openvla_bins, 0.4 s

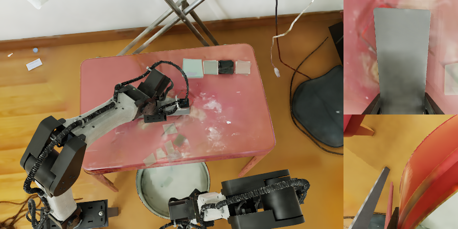R 102 325 899, 6 33 94, -75 -61 26, 4. L -39 -20 883, 24 7 97, 8 99 -9, 52. Camera 856, -1 -33 -94

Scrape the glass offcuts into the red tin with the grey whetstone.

128 128 128 127 127 128 0 132 164 115 128 126 127 29
